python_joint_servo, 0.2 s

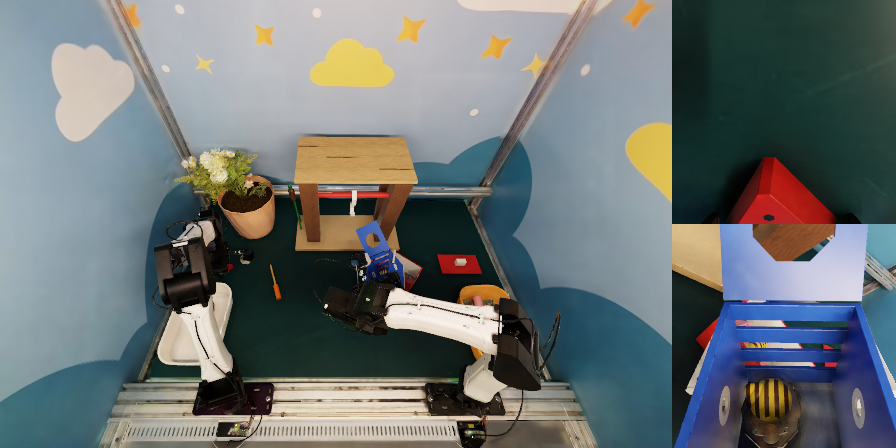R joints 68 97 77 -70 60 46, 255 -90 210, 79 -36 -49, 3 -78 62, 74. L joints 18 125 91 -52 -6 96, 400 445 15, 3 12 -99, -99 -16 -5, 55. Camera -105 57 884, 64 -2 -77, 0 -100 2
right.servo_j([1.185, 1.684, 1.336, -1.228, 1.051, 0.803])
right.gripper.move(0.074)
left.servo_j([0.310, 2.185, 1.589, -0.901, -0.101, 1.684])
left.gripper.move(0.055)

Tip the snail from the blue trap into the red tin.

right.servo_j([1.106, 1.580, 1.271, -1.245, 1.019, 0.622])
right.gripper.move(0.057)
left.servo_j([0.311, 2.182, 1.589, -0.903, -0.091, 1.683])
left.gripper.move(0.037)
